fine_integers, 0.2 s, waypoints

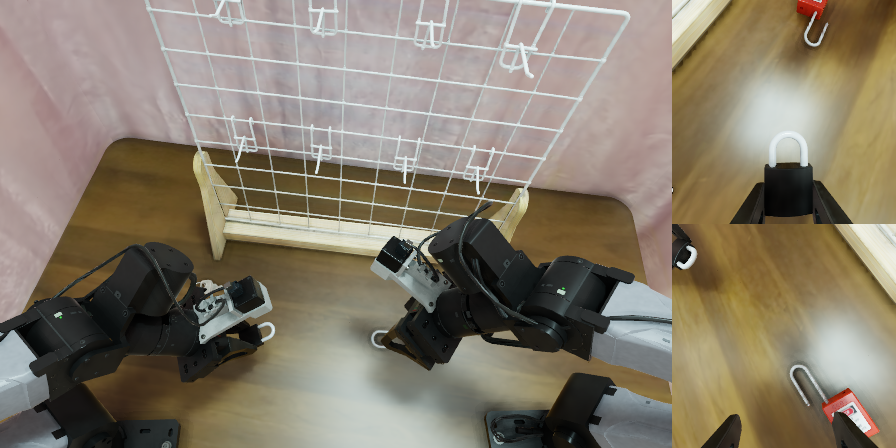R 135 -95 107, 18 54 -82, 78 -58 -21, 64. L 127 120 83, 17 -63 -76, -95 -32 5, 31. Camera -83 -1 720, 52 -1 -85, -2 -100 0
13488,-9487,10740,-24011,-11099,-5620,6415,12695,11978,8321,21158,-14936,7344,3143

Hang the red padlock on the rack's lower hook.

13758,-12214,8170,-23655,-14959,-5416,6420,13429,13659,5679,22956,-14242,7662,2101
